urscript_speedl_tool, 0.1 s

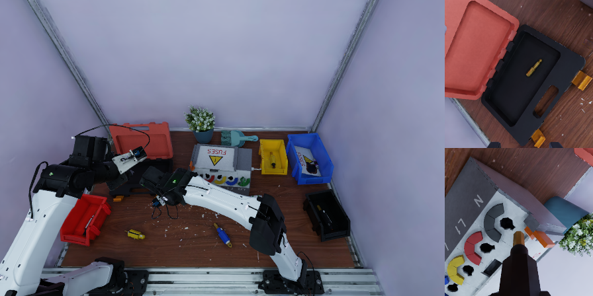R -139 670 409, 3 71 70, -55 -57 60, 26. L -324 583 401, 11 77 63, 53 49 -69, 33. Camera 877, -1 77 64, 100 1 0

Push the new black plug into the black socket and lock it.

speedl(in_tool([0.005, -0.001, 0.030, 0.01, 0.01, -0.08]), a=5) # right
rq_move(215) # right
speedl(in_tool([0.000, 0.000, 0.000, 0.00, 0.00, 0.00]), a=5) # left
rq_move(161) # left
